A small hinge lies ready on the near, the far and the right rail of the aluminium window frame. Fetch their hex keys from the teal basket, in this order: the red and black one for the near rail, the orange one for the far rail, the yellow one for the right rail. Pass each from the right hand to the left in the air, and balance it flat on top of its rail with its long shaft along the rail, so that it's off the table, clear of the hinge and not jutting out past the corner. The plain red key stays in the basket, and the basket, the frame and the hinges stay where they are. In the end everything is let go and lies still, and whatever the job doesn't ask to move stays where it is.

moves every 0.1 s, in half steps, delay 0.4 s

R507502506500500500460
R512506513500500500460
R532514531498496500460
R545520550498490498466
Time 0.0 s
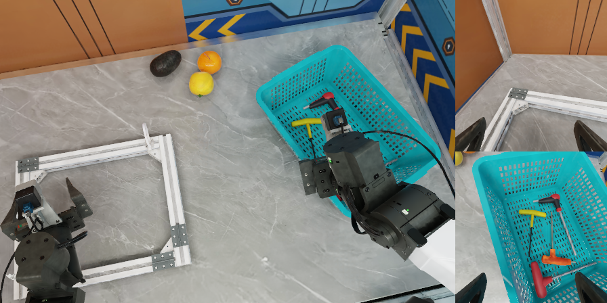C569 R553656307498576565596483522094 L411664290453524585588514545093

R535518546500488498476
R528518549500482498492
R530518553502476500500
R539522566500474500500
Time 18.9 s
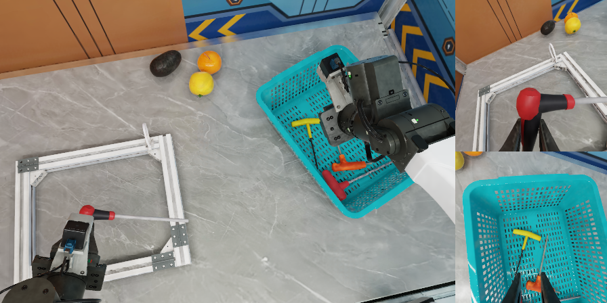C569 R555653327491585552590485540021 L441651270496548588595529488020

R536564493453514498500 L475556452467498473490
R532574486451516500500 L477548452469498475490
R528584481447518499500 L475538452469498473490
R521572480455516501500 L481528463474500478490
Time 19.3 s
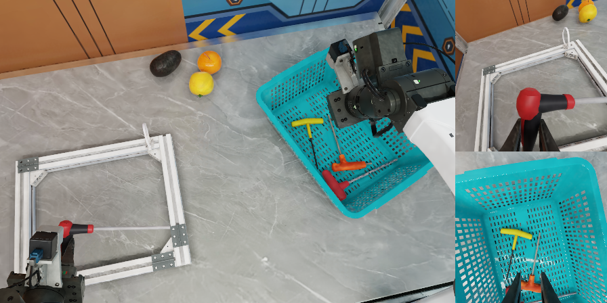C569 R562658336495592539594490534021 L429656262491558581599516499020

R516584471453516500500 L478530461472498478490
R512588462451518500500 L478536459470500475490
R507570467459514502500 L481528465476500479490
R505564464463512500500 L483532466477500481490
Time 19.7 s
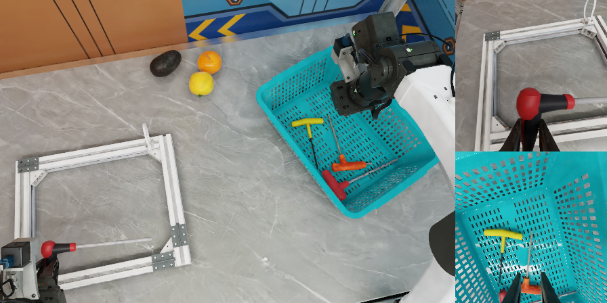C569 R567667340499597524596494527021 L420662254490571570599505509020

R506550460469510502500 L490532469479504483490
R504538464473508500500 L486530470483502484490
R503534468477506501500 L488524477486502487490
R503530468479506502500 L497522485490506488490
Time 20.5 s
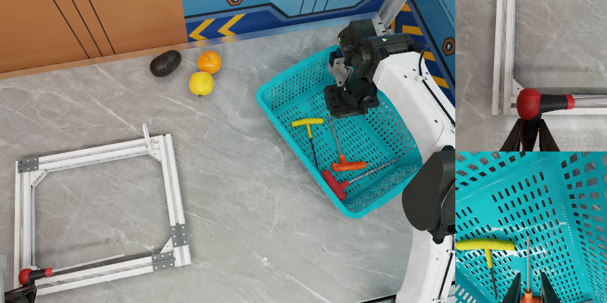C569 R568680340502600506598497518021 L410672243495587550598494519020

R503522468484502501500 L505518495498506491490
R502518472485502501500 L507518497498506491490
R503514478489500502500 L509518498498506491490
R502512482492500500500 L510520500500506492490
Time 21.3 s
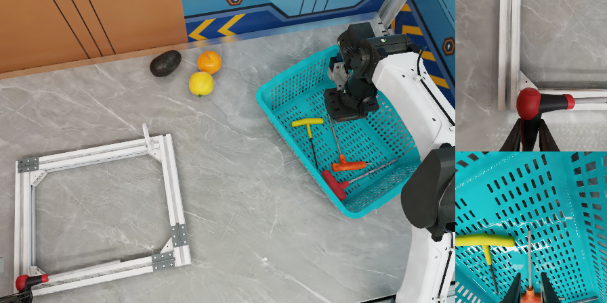C569 R568682337501600500599499517021 L407675241496589546598494519020

L516516499500504490490
L516516499500506490490
L515514499500504492490
L510508500501504494490
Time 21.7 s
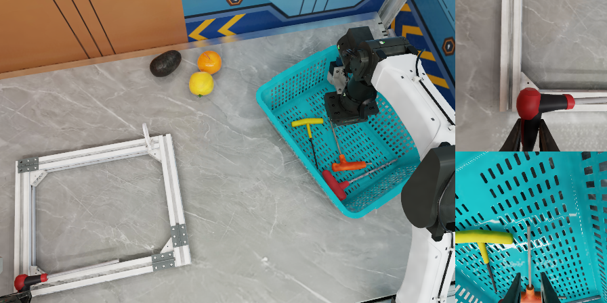C569 R569683336501600498599499517021 L406675241496589546598495520020

R499498504 L506502499
R499498504
R499498504
R499498504
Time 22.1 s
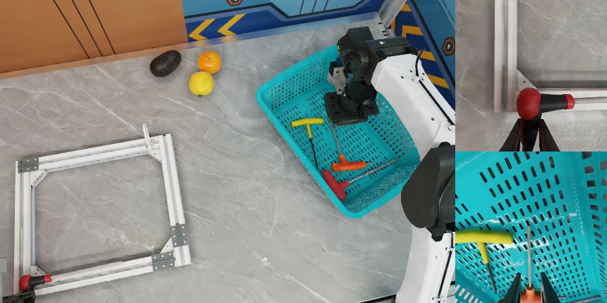C569 R569683335501600498599499517021 L408677241500589546598491518020

R499498504
R500506502 L500506498
R500516502 L500512498
R498526500 L500518498498498498490
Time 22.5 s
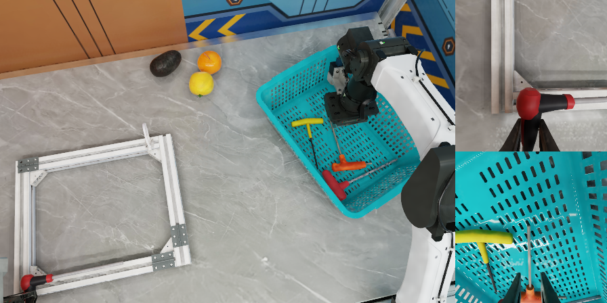C569 R569683335501600498599499517021 L408677241500588547598490517020

R498530498500498502500 L498518500
R498528500 L496514501
R498524502 L493510503
R495522503 L493508503502500500490
R496520501 L495508503
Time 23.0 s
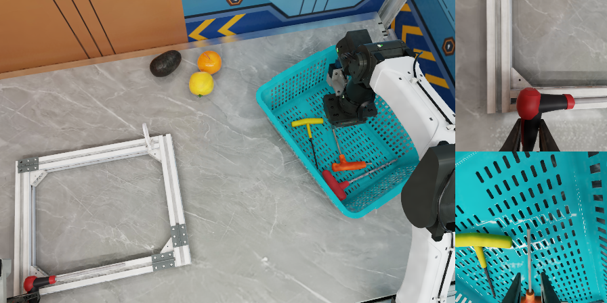C569 R569686335501600498599499517021 L409679241502589546598489517020

R498522502 L495510503
R498524500 L497510503
R498518500 L497508503
R498514500 L495504503
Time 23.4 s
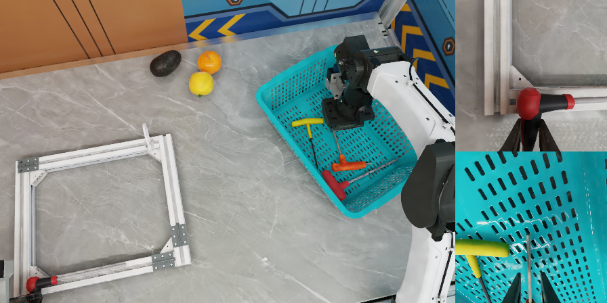C569 R569689335501600498599499517021 L408681240502589546598488518020

R498508500 L495500503
R498506500 L495500503
R498506498 L497500503
R499506496
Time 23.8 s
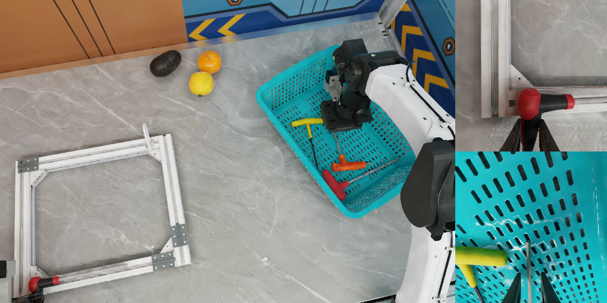C569 R569691335501600499599499517021 L409683240503589546598488518020

R498506498
R498504498
hold
hold
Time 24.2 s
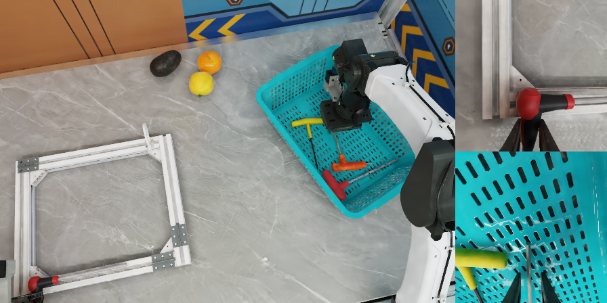C569 R569692336501600499599499517021 L408683241502589546598489517020

R498504498 L500500500500498498490
R498506498 L500500500503498497490
R498506498 L500502502
R498506498 L500504502
R499506496
R499506496
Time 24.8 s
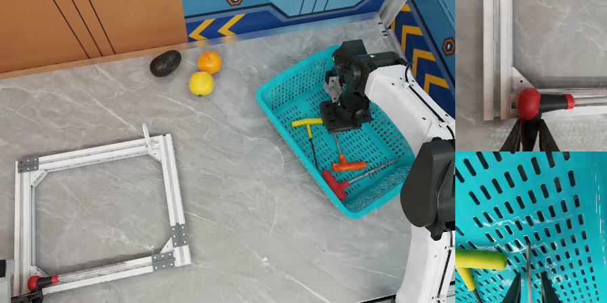C569 R569692335501600499599499517021 L408683241502589546598488517020

R501506496500500502479
R501506496500500502479
R503506497500500498493
R503504497
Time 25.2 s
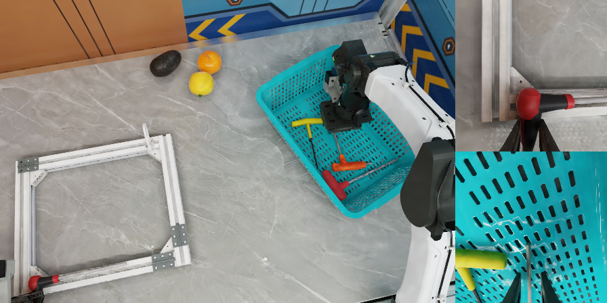C569 R569692335501600499599499517021 L408683241503588547598487518020

R503504497
R505504497
R505504497 L500500498500500500514
R505504497 L500500498500500500511
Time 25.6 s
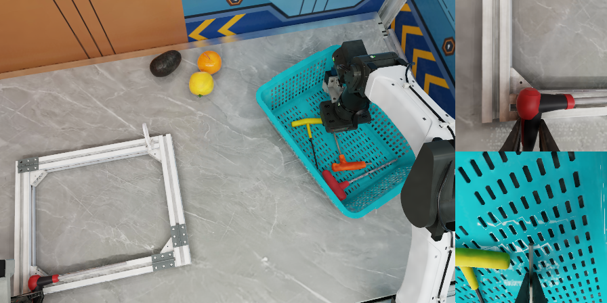C569 R568692335499600499598501517003 L408683241503588547598487518020

R505504497 L500500498500500500509
R505504497
R505504497
R505504497
R505504497 L500498498
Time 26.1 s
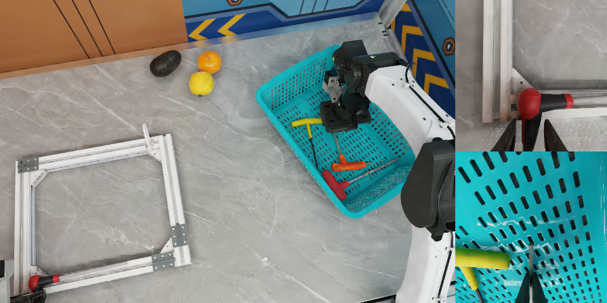C569 R568692335499600499598501517003 L408683241503588548598487518030

R505504497
R505498497 L500484500
R505490497 L498470500
R505468497498504500497 L501444504
R504442499500508502497 L504424511
R500404498502518509497 L520416521505498505500
R495370503507528516497 L540424525507496506500
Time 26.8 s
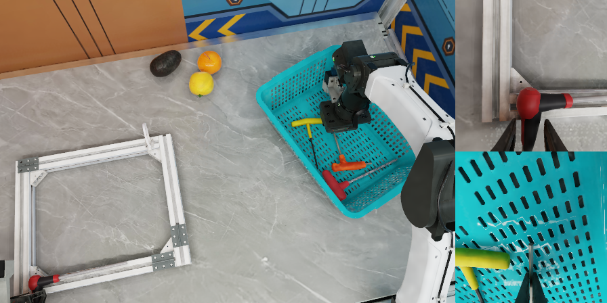C569 R568692335499600499598501517003 L409683241504588547597486518030

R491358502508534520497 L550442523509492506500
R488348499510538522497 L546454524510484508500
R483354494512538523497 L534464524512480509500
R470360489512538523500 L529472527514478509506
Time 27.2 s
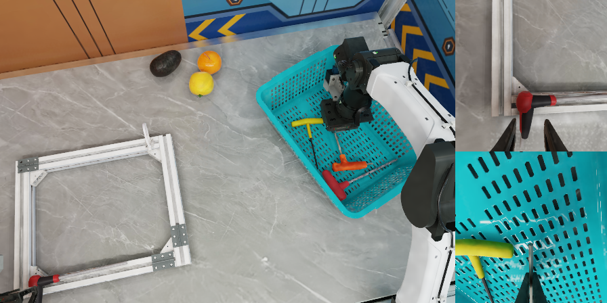C569 R567687335496600497599504513004 L411671245502586551598489515030

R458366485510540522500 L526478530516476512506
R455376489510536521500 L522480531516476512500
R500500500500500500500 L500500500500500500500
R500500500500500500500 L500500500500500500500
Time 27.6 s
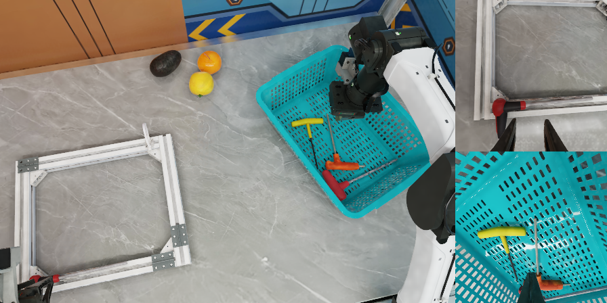C569 R565673335487599500599513497000 L421664248498582558599493514032

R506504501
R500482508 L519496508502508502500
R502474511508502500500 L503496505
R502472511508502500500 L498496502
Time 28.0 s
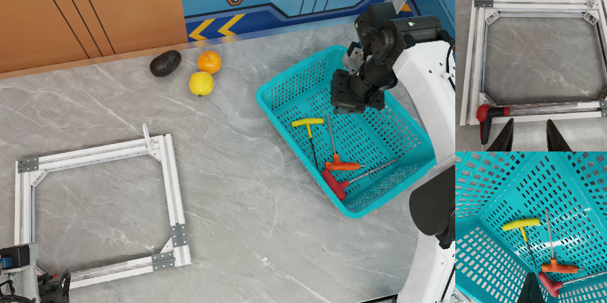C569 R562669334482598499598518488000 L423664249494580560598494518035

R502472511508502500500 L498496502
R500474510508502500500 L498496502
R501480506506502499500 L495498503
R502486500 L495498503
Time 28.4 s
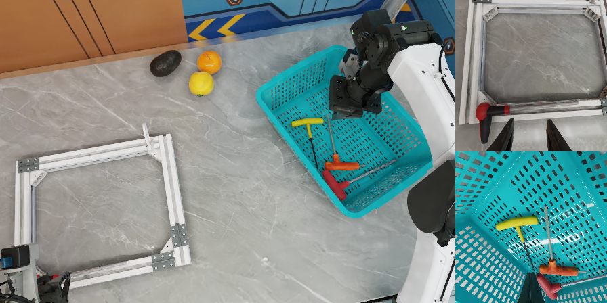C569 R562670334482598498598518488000 L426664250497580560599494513035

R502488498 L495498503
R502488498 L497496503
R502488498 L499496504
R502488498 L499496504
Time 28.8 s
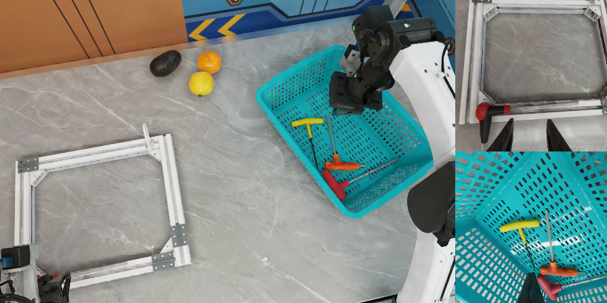C569 R562668335482598501598518488000 L426664250496580560599494514035

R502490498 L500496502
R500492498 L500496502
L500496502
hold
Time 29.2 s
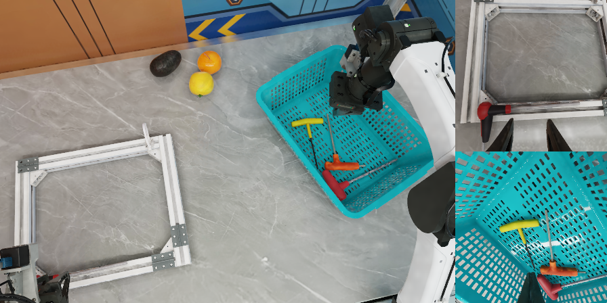C569 R562668336482598501598518488000 L426664250496580559599495514035

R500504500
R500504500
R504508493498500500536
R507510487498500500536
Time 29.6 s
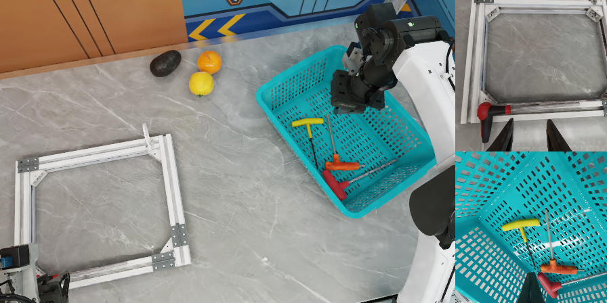C569 R562666335482598502598518488000 L426664250496580560599495514035

R514516474498510498523
R519516469499518496500
R522514474502532492500
R522512484504542491500
R521516490502550488500
R519518490501554486500
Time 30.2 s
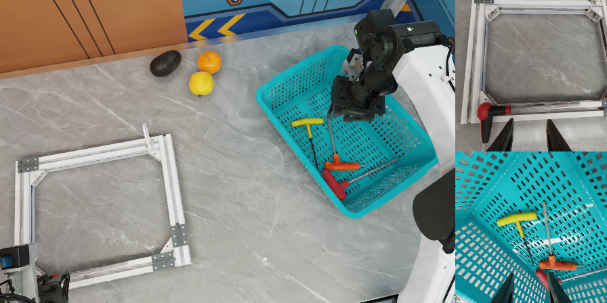C569 R563668330483599499597517485035 L426664250496580560599495514035

R517518489499556485500
R519518486499558485500
R515516485499556484500
R514516483499556484500
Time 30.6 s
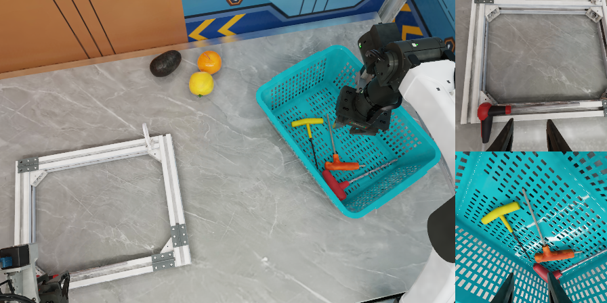C569 R566669326489599501593511464035 L426664250496580560599495514035

R514518483499556484500
R516520481497558483500
R519520479497558483500
R517518477497558483500
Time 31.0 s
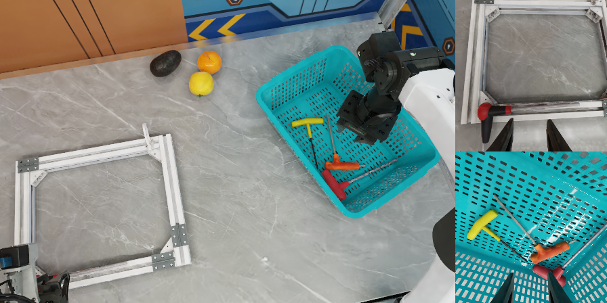C569 R569671323497600501580504440035 L426663250496580560599495514035

R518518475497558483500
R518518475498558481500
R518520473496558481500
R518522471494558480500
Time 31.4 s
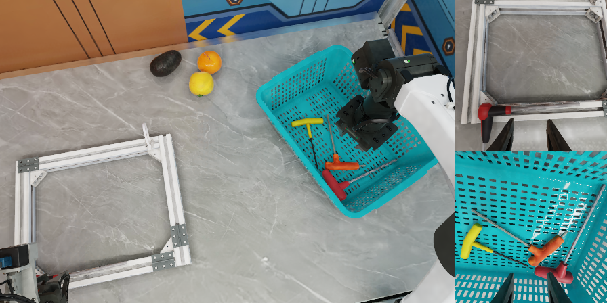C569 R571673320504600500561497421035 L426663250496580560599495514035

R518524471494552482500
R518526471491546484500
R516530471491538486500
R511526476490526488500
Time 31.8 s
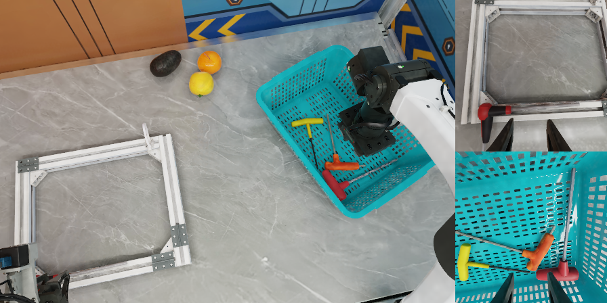C569 R573675317510599497536494407035 L426663250496580560599495514035

R511530478490520488500
R510530480490516490500
R511536478490514490500
R508534479490510490500
